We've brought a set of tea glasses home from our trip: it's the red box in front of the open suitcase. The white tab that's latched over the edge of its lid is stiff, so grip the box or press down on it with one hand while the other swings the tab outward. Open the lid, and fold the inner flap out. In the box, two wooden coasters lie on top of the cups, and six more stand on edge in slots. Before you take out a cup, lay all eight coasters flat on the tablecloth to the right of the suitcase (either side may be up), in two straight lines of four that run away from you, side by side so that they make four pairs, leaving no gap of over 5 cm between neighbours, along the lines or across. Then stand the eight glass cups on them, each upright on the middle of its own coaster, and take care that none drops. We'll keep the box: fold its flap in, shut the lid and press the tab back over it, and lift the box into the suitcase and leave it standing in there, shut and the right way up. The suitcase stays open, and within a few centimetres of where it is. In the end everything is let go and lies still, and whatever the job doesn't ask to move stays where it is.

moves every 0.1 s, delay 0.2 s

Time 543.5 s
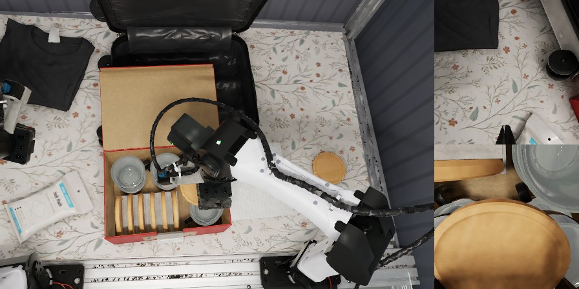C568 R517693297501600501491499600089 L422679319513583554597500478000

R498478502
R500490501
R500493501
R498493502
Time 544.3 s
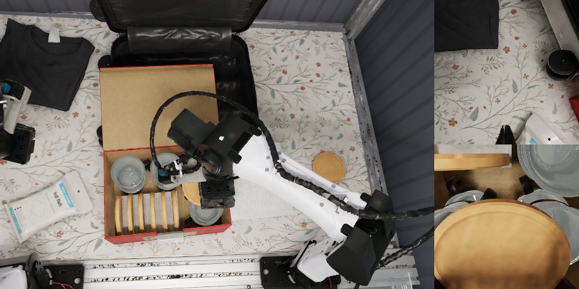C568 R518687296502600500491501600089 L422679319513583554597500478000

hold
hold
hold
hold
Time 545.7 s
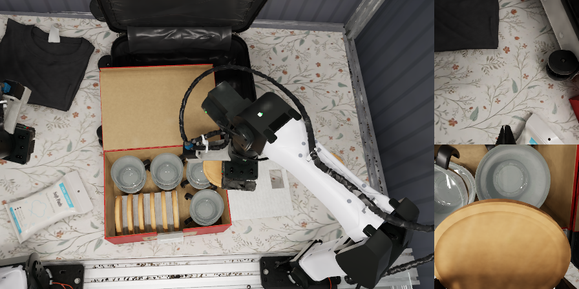C568 R531679304500600502506499600089 L422679319513583554597500478000

R543502504499518499500
R543502503499516500500
R543502503499515500500
R543503503499514500500
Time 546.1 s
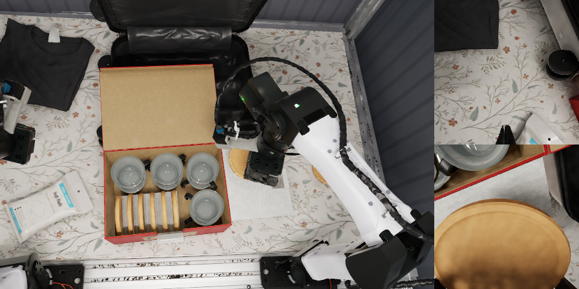C568 R545679308500600501527499596089 L422679319513583554597500478000

R542503503498513499500
R541505503498514499500
R541506503498514500500
R541509502499516500500
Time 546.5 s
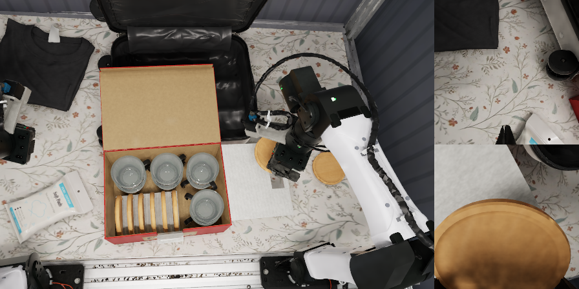C568 R559678311500600501545499589089 L422679319513583554597500478000

R540511503499518500500
R536516504500517500500
R534519507501515500500
R529529506500511500500
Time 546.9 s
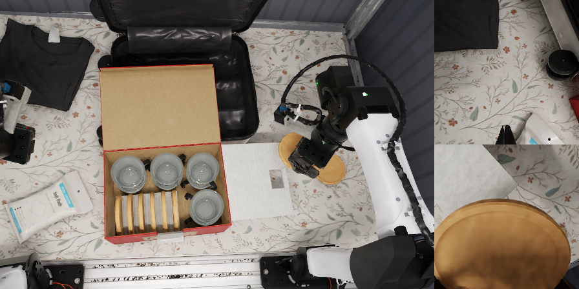C568 R573680312500600499563500578089 L422679319513583554597500478000

R524536507500507500500
R512543506500504500500
R504547506501503500500
R498547506502503500500
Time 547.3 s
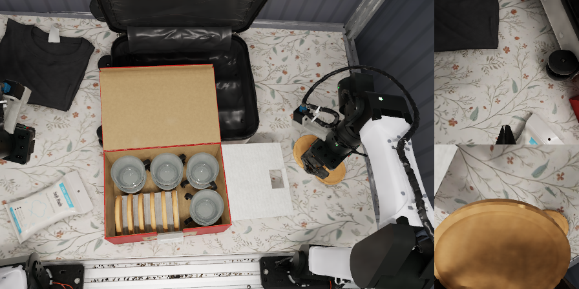C568 R582687313500600498573501568089 L422679319513583554597500478000

R496547506503504500500
R495547507503504500500
R495544507503504500500
R496534508503503499500
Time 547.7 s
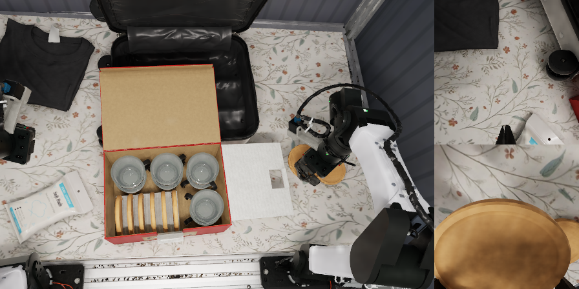C568 R583701312500600497575502566089 L422679319513583554597500478000

R497529508503502500500
R498525507503501500500
R498525504
R498523501
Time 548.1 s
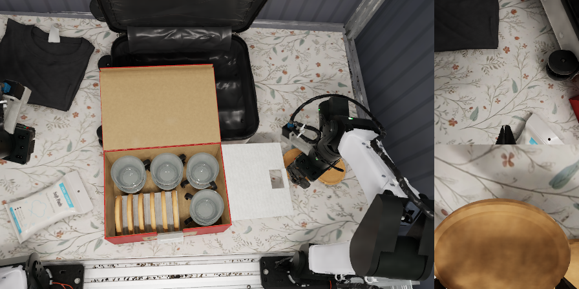C568 R582711313500600498577501564089 L422679319513583554597500478000

R498520501
R498516500
R498515500
R498515499
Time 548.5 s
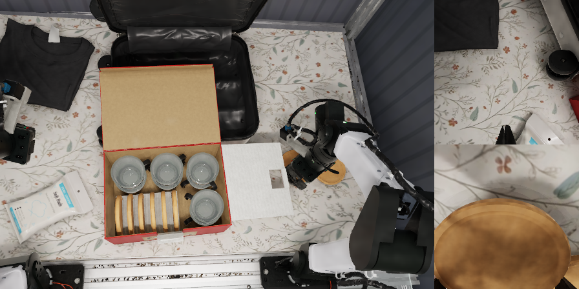C568 R582716313500600499577500564089 L422679319513583554597500478000

R498516498
R498516497
R498513497
R498510497
